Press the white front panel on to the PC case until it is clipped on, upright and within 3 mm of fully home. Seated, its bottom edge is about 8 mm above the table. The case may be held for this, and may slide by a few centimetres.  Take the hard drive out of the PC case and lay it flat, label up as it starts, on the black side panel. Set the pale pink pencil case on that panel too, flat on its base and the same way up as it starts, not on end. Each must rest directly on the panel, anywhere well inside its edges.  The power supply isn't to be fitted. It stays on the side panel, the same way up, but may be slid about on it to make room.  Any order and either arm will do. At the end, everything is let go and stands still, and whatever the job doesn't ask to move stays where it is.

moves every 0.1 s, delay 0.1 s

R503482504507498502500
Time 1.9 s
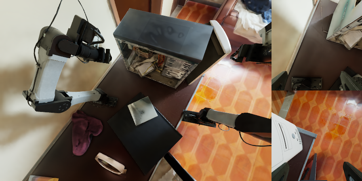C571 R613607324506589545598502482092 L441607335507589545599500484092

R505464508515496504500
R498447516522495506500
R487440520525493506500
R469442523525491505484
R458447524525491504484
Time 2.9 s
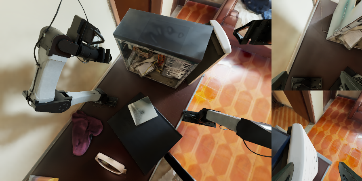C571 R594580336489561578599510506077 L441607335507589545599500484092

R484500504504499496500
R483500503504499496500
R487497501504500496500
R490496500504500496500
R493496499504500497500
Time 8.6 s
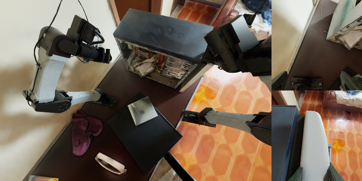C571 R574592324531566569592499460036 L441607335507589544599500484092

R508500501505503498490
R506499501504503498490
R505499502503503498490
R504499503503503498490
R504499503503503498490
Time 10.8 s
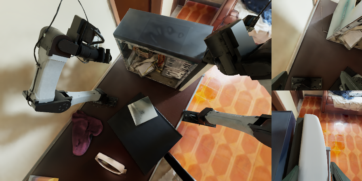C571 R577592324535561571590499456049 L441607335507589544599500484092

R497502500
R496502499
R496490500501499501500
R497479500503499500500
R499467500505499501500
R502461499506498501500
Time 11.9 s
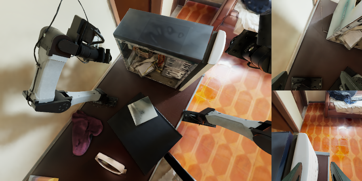C571 R587577321528556578591509460049 L441607335507589544599500484092

R515521486495475495460
R507526488496470493460
R496534493496466493472
R489540498497463493491
R481542504499461495500
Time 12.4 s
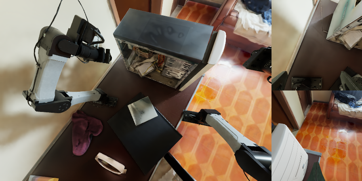C571 R601586315520556581597502475000 L441607335507589544599500484092

R478542507500460497500
R477528506502466499500
R477525506505467500500
R479526507508468501500
R481521505507474502500
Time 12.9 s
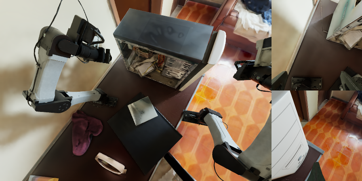C571 R601604316496559581600498507000 L441607335507589544599500484092

R480521506509473503500
R482524507512472504500
R484519505509477505500
R481520505511475506500
R481520506513475506500
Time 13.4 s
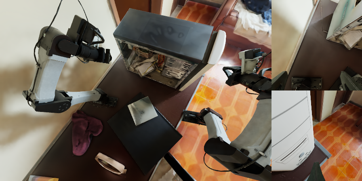C571 R598617318474555579595499531000 L441607335507589544599500484092

R483517504511479506500
R483513504512480507500
R483509504513482506500
R483510503512483507500
R485506502511486507500
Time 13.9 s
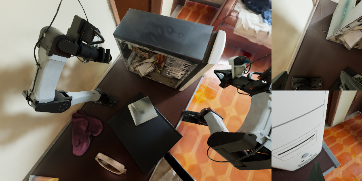C571 R595628319454548575586502551000 L441607335507589544599500484092

R486503502510488506500
R487500502510489506500
R488500501509490506500
R488500501508491506500
R488499501508492506500
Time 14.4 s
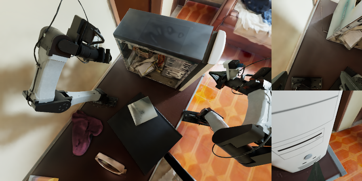C571 R592633320444542572579501561000 L441607335507589544599500484092

R488499501507492507500
R488499501506492507500
R490497501506493506500
R491494500506495505500
R491493500505495505500
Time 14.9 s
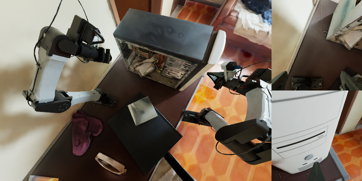C571 R591636320440539570576501565000 L441607335507589544599500484092

R492492500505496505500
R492492500504496505500
R492492500504496506500
R493494500503497505500
R495495499502498504500
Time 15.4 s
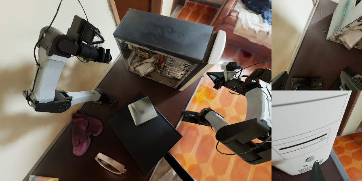C571 R590635320438536570575501566000 L441607335507589544599500484092

R497497499
hold
hold
hold
hold
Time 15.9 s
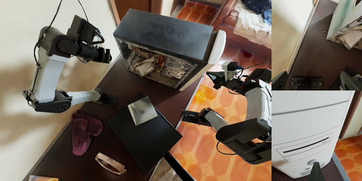C571 R589633320436532569574502568000 L441607335507589544599500484092

R494501502501497501500
R487501505502494502500
R483501507503491503500
R481500507502491505500
R481500508501491506500
R481500507500491507500
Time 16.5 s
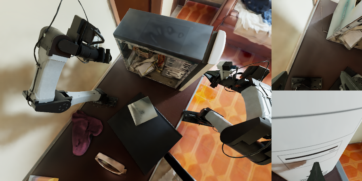C571 R583634322428528563565498576000 L441607335507589544599500484092

R484500506499493506500
R486500506499495505500
R487499505498496505500
R485500504496496505500
R482502502495497505500
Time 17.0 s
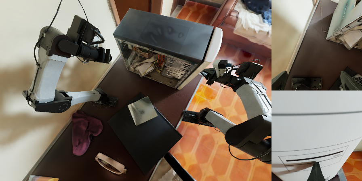C571 R578633325422523558558496581000 L441607335507589544599500484092

R483502502495499504500
R483502500495498503500
R481502498494497503500
R479502498495497502500
R478502498496496502500
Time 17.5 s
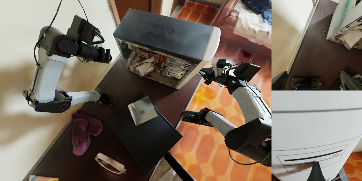C571 R576633326422522559560498580000 L441607335507589544599500484092

R476502495496495502500
R475502493496494502500
R474502490496493502500
R473502490496491503500
R473502490497490504500
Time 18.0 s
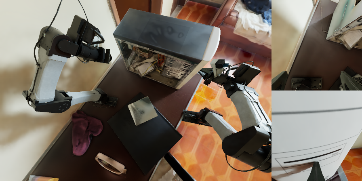C571 R576633326427524564565497576000 L441607335507589544599500484092

R473502490497489505500
R473502490497488505500
R473502490497488505500
R473502490498488505500
R473502490498488505500
R473502490497488505500
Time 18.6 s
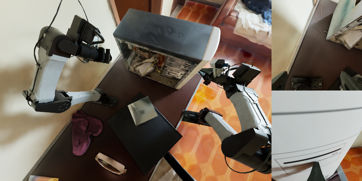C571 R576633326428525565566497575000 L441607335507589544599500484092

R473502490497487505500
R473502490497487505500
R484501492498488505500 L506509500504507503500
R495500495499489505500 L512517500507513505500
R506499493499491503500 L514522500510518508460
R517494493503496500500 L513521500513520509460
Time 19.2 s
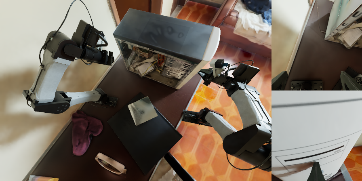C571 R575636325424527559563507578000 L445612335509588546597502476082

R530485495509504492500 L512521501514520510477
R539481495511509487500 L512522502515520511495
R529486498510506488500 L513523503515520512500
R519489503511502488500 L513523503515519513500
R511492506509500491500 L514523503515519513500
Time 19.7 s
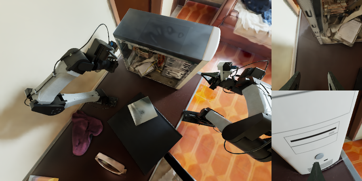C571 R583636320427529561566510574000 L453623335516581556586516451048

R509493505506501494500 L515523504516519513500
R509492505504502496500 L515523504516519514500
R508493504502502497500 L514523504516519515500
R506494504502502497500 L515522504516519515500
R504497502 L515522503516519515500
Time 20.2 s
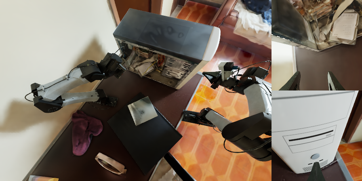C571 R585634321428529563566503575000 L462635336522574564567536435048

R503499501 L515523502516519515500
R502499501 L515524501516519515500
L515525500516519516500
L515525500517519516500
L514525499517518516500
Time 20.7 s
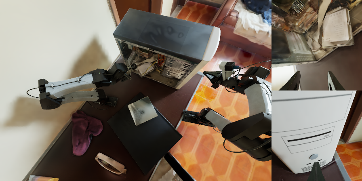C571 R585634321428529564567502574000 L471645337531564570544556429048

L513525498517518517500
L512524496517518517500
L512523496517518517500
L511523495517518516500
L510523494517519517500
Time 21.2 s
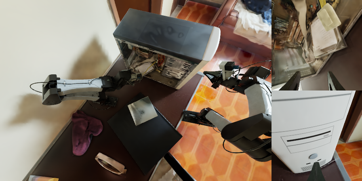C571 R586634321429530564567502574000 L479655336540555573518574435048

L509523492517519517500
L510521492516518517500
L506515494512513514500
L506513494511513512500
L508509494510512509500
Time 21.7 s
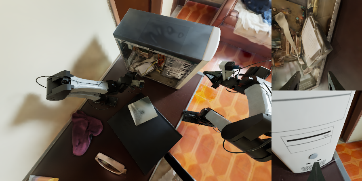C571 R586634321429530564567502574000 L483662334548549573493585448048

L509511492509513510500
L507510492507511509500
L507507492506510507500
L508506492506510506500
L509507492506510505500
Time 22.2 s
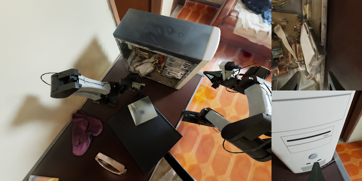C571 R586634321429530564567502574000 L486665333552546572480589459048

L509508492506510506500
L507508493505509506500
L505505494504507504500
L503503495502505502500
L502502495501504502500
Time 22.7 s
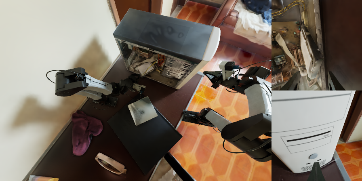C571 R586634321429530564567502574000 L488667332556544571472590466048

L502502495500503501500
L503501496
L502501497
L501501498
hold
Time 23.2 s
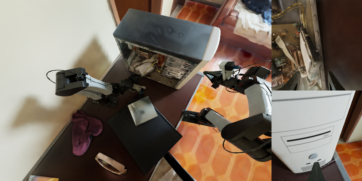C571 R586634321429530564567502574000 L488667331557544569470590467048

hold
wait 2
L502503502502500498500
L504507504504500497500
L504513506504500499500
L502516508504499500500
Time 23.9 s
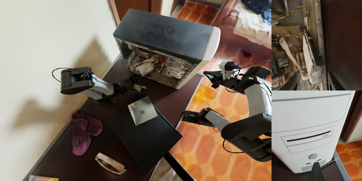C571 R586634321429530564567502574000 L491667331560539570475592470048

L506511513503499500500
L508509517502499502500
L511502520
L515498519
L511498513
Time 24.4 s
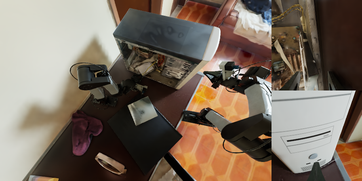C571 R586634321429530564567502574000 L493671335560537571475593473048

L507498509
L504498507
L504498507
L504498507500499499460
L504498507500498499460
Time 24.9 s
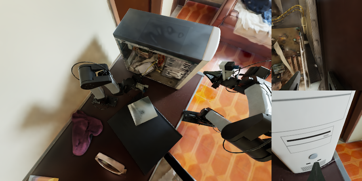C571 R586634321429530564567502574000 L495671336561536571475593474037

L502499505500499500474
L501502504499499501475
L501502504499499501475
L501494504502499499490
L501487503505499496490
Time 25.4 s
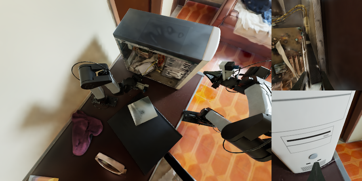C571 R586634321429530564567502574000 L495670337561535571476594474026

L497478499509499493490
L492473495511499491476
L490482496508498494478
L492491497505498498479
L496492500504497498480
